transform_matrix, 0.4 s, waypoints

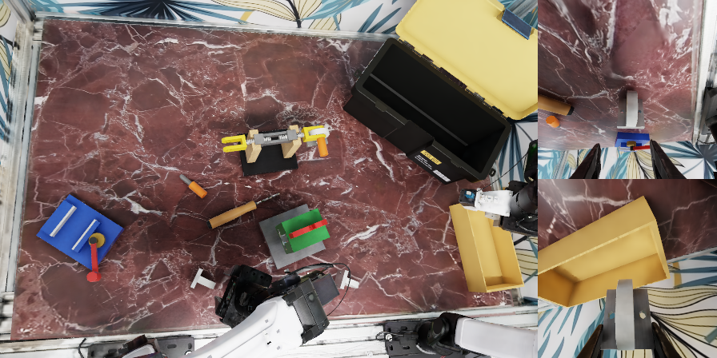R 245 -463 140, -9 -42 -90, 94 -33 6, 40. L 128 148 93, 21 40 -89, -91 41 -3, 44. Camera 153 197 857, 23 -18 -96, -4 -98 17
right matrix: 0.327 0.941 -0.089 0.245 0.843 -0.333 -0.423 -0.463 -0.428 0.064 -0.902 0.140; gripper: 0.040
left matrix: -0.353 -0.911 0.212 0.128 -0.819 0.410 0.401 0.148 -0.452 -0.032 -0.891 0.093; gripper: 0.044

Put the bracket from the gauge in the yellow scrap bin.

right matrix: 0.214 0.967 -0.140 0.241 0.845 -0.255 -0.470 -0.483 -0.490 -0.018 -0.872 0.109; gripper: 0.000
left matrix: -0.372 -0.903 0.214 0.127 -0.782 0.430 0.452 0.155 -0.500 0.001 -0.866 0.093
